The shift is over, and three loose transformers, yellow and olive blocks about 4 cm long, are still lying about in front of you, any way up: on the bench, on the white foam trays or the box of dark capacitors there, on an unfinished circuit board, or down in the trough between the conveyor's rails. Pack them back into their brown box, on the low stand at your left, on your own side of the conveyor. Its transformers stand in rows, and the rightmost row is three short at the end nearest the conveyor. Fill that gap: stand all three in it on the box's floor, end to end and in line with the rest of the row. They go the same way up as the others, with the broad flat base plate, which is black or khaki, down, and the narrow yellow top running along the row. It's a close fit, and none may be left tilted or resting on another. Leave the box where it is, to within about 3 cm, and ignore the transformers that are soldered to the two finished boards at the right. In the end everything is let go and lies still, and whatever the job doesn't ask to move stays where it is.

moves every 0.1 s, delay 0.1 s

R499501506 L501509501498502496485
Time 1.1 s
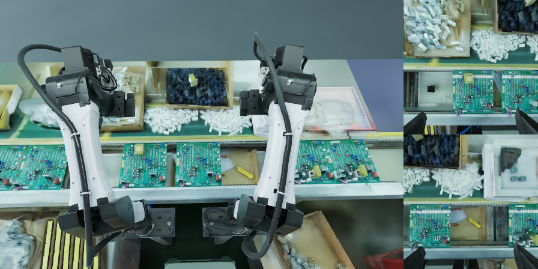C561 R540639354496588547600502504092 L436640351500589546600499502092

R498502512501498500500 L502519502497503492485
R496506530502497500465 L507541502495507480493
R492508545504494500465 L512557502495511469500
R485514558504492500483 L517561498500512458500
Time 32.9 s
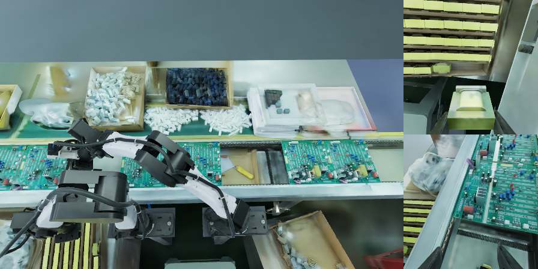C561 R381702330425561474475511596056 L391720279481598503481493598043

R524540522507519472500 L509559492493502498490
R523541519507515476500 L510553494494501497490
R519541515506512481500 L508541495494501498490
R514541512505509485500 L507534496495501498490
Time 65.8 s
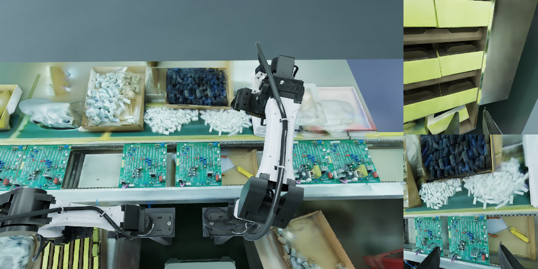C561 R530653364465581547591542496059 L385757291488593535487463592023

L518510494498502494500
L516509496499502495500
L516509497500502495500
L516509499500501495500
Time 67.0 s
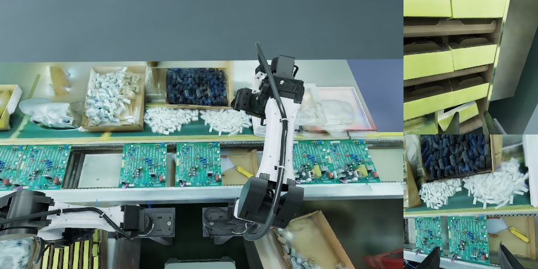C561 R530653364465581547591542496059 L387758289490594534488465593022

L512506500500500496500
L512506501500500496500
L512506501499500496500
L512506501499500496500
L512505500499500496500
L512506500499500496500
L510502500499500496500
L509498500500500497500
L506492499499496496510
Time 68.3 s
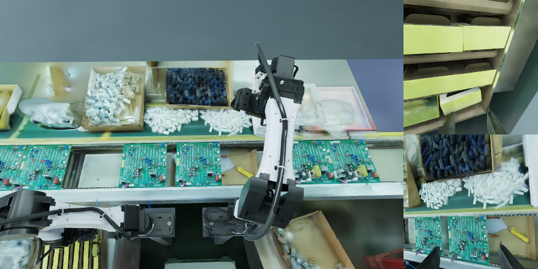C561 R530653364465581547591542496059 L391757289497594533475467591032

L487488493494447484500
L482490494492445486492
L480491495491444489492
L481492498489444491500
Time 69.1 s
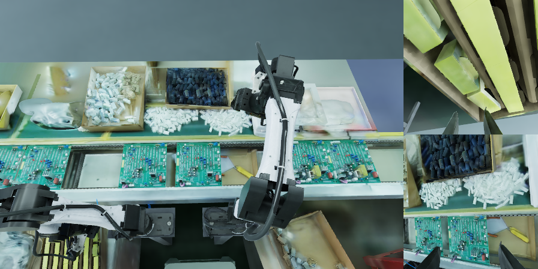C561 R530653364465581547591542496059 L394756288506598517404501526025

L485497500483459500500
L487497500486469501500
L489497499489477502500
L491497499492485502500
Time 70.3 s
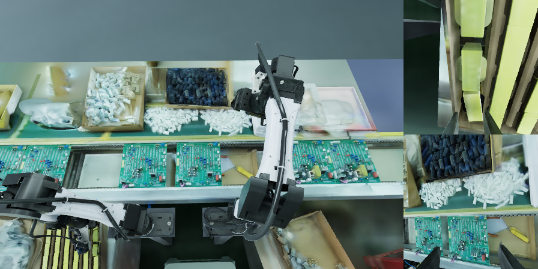C561 R530653364465581547591542496059 L390757289506600499402506480025

L497498500
L498498500
L498498500
L498498500
L498498500
L498498500
L498498500
L498498500
L498499500
L498499500
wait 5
L500501500
L500502499499500500500
L501504499
L501506498
L501509498
L502511498499500500500
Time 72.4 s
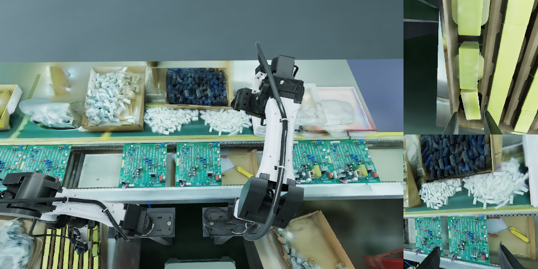C561 R530653364465581547591542496059 L389756289505600499402505479025

L504513498
L508513498
L509512498499500497500
L508510498
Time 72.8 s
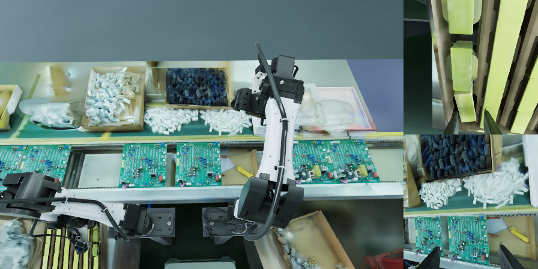C561 R530653364465581547591542496059 L388757289503600499402503479025

L508509498
L508509498
L508509498
L507507498
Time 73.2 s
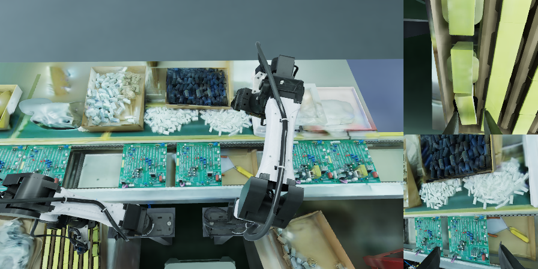C561 R530653364465581547591542496059 L389758289503600499402503479024

L505505499
L505505499
L505505499
L505505499
L505505499
L505505499
L505505499
L505505499
L505505499
L505505499
L504502498498500499500
L503500497
L503498496497499499500
L502497495496499499500
L502497494496499499500
L502498494496499499500
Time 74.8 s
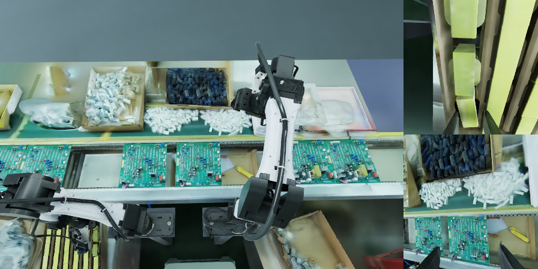C561 R530653364465581547591542496059 L389758288504600497402503479024

L501498497
L501498498
L501498499
L501498500
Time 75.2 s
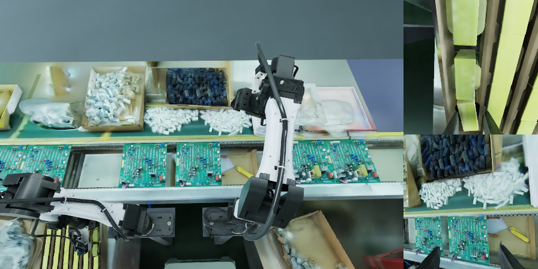C561 R530653364465581547591542496059 L389758287504600495402503479024

L501498500
L501498500
L500498500
L499498500
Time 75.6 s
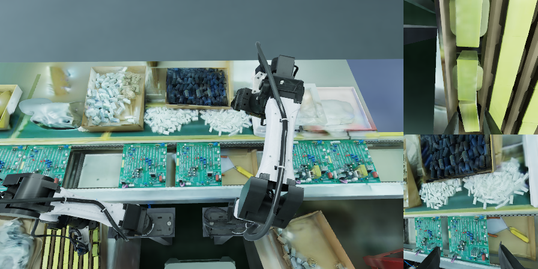C561 R530653364465581547591542496059 L390758287505600495402504479024

L499498501
L498498501
L498498501
L498498501
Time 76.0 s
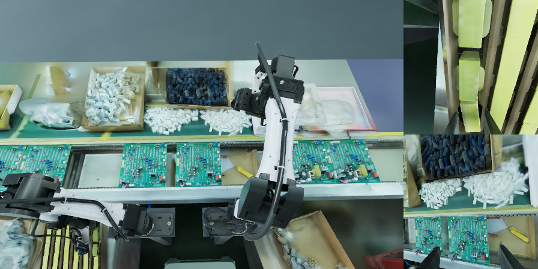C561 R530653364465581547591542496059 L390758287506600495403504478024

L498499501
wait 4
L501501500
L503503500
L504504500500500499500
L506505500
L505506500
L505507500
L504507500501500499500
L503507500
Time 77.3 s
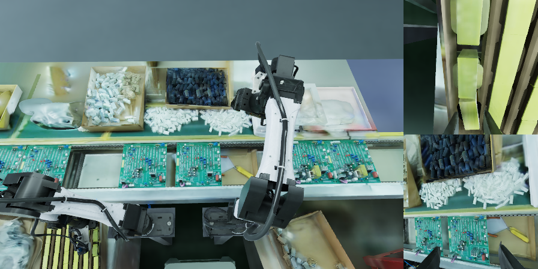C561 R530653364465581547591542496059 L390758288505600495402504479024

L504507500
L504507500
L504507500
L504507500
L505507500
L505507500
L505507500
L504505500
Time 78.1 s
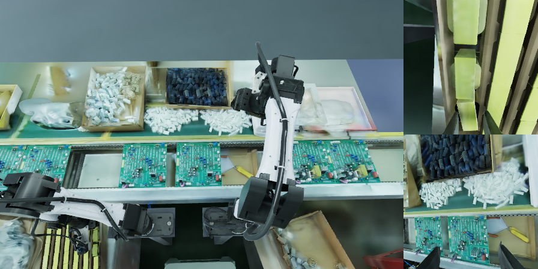C561 R530653364465581547591542496059 L389758288504600495402503479024

L505505500
L505505500
L505505500
L504505500
L505505500
L505505500
L505505500
L505505500
L505505500
L506505500
L506504499
L508502499500500497500
L509501499500500497500
L509502498500499497500
L508502499
L508502499
L508502499
L508502499
L508502499
L508502499
L508502499
L508502499
L508502499
L508502499
L508502499
L508502499
L508502499
L508502499
L508502499
L508502499
L505500499
L502498499500500499500
L501498500
L497497500500500502500
L496497500
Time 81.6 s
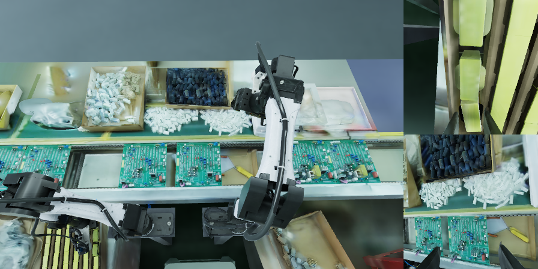C561 R530653364465581547591542496059 L390759287506600494403505478024

L496497500
L494497500
L494497500
L494497500
L495497500
L495497500
L496497500
L496497500
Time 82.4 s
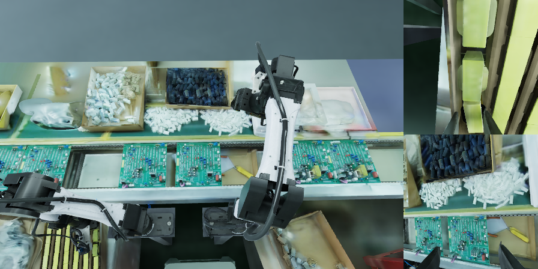C561 R530653364465581547591542496059 L391759287506600494403505478024

L496497500
L496497500
L496497500
L498498500
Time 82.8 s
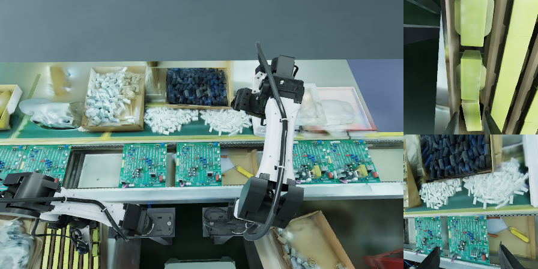C561 R530653364465581547591542496059 L390758287505600495402504478024

hold
hold
hold
L502502500
L504504499500500498500
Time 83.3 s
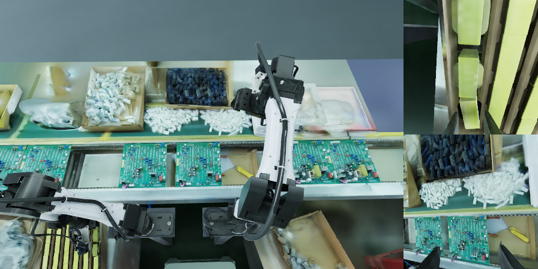C561 R530653364465581547591542496059 L390758288505600495402503478024

L505505499
L506506499500500497500
L508507499500500497500
L509508499500500496500
L509508500500500496500
L509508500500500496500
L509508500500500496500
L509508499500500496500
L509508499500500496500
L506506500
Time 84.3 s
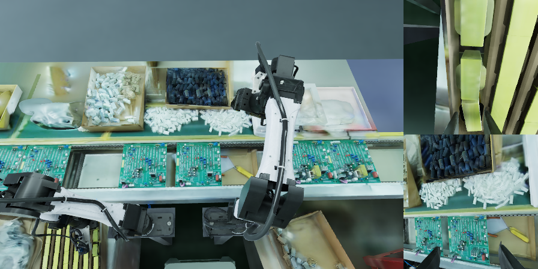C561 R530653364465581547591542496059 L391759287506600495402504478024

L503503501
L503503501
L503502500
L503501500
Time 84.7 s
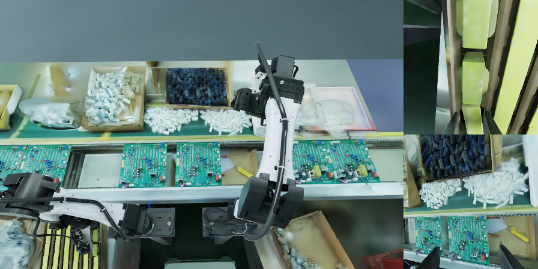C561 R530653364465581547591542496059 L391760287506600494403505478024

L503501500
L503501500
L503500500
L503500500
L502500500
L502500500
L502500500
L502500500
L502500500
L500500500500500500476
L498500500500500501476
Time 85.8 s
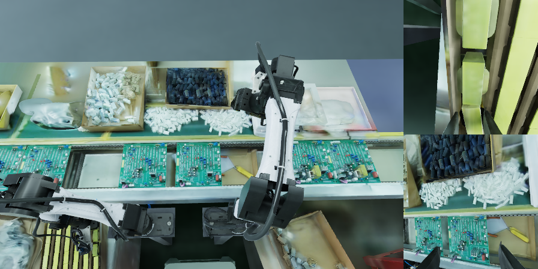C561 R530653364465581547591542496059 L391760287507600494403505478021

L498500500500500501483
L498500500500500501483
L498500500500500501483
hold
L498499499503502501490
L498499499505505500490
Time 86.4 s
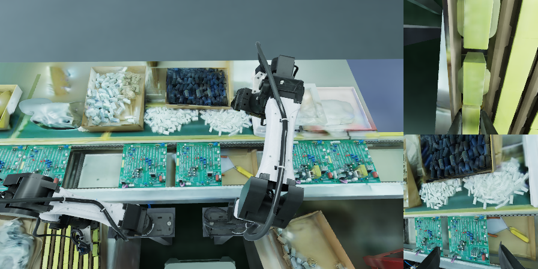C561 R530653364465581547591542496059 L391760287507600495403506478018

L499498496506505500490
L499498495506506500490
L499498493504505500490
L500498491501504500490
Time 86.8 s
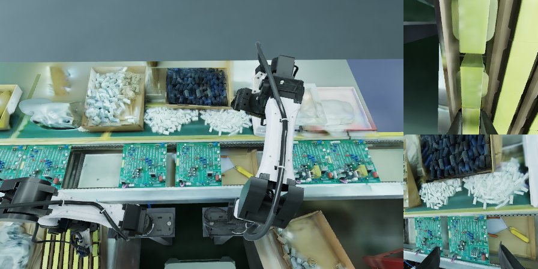C561 R530653364465581547591542496059 L391760287507600501402507481018

L500498490499503500490
L501498488498503500490
L501498486498502500490
L501498485497502499490
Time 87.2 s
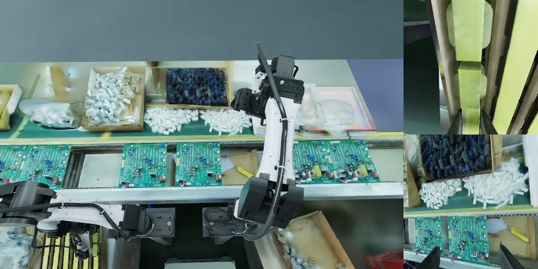C561 R530653364465581547591542496059 L391760285507600504402508483018

L502499486497501499490
L501499489497502500490
L500499491497502500490
L500499492497502500490
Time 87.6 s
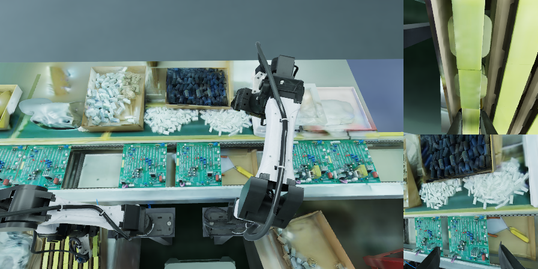C561 R530653364465581547591542496059 L392760283508600505402509483018

L500499493496502500490
L500499493496501500490
L500499493496501500490
L500499493496501500490
L500499493496501500490
L500499493497501500490
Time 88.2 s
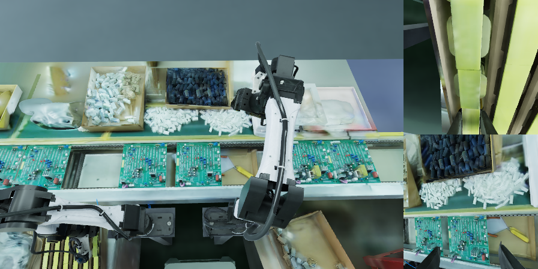C561 R530653364465581547591542496059 L392760283508600504402508484018

L500499495
L500499495
L500499495
L500499495
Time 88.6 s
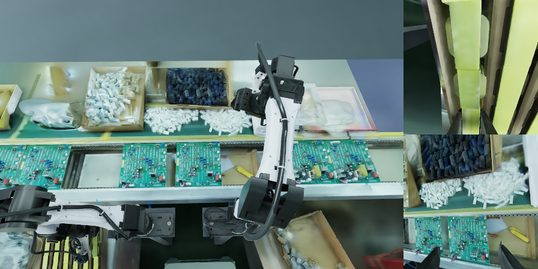C561 R530653364465581547591542496059 L392760282508600504402508485018

L500499495
L500499495
L500499496
L500499496
L500499496
L500499496
L500499496
L500499496
L500500497497499500490
L500501497497499500490
L500501497496499500490
L501502498496498500490
L501502498496498500490
L501502498496498500490
L500502498496499500490
L500502498496499500490
L501502498497499500490
L501502498497499500490
L501502498497499500514
L501502498497499500507
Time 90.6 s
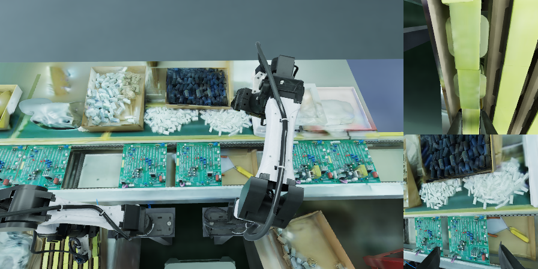C561 R530653364465581547591542496059 L392760282508600503402508485019

L501502499497499500500
L499502509504498500500
L497502514507498501500
L497502514507498501500
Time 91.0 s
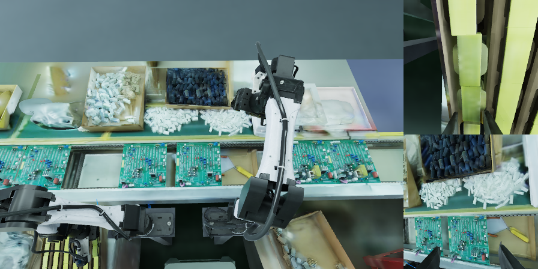C561 R530653364465581547591542496059 L393760278509599494402508483025

L497502514507499501500
L497501513507500501500
L497501511506501500500
L497499509505501500500
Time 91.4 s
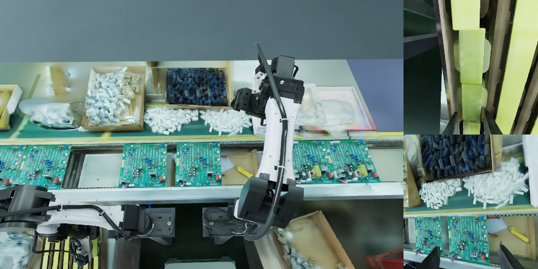C561 R530653364465581547591542496059 L393760279509600496402508482025

L498497506
L498492503
L498488502
L498479502501501499500
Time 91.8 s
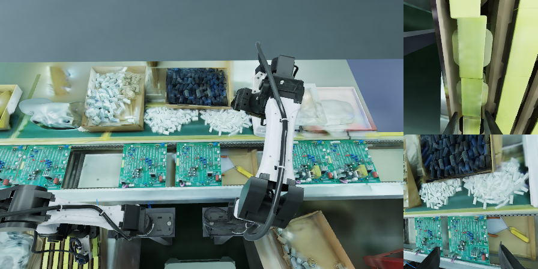C561 R530653364465581547591542496059 L392760281509600499402509482025

L498470502
L497462501500508501536
L493457499499515504536
L489449497498530508517
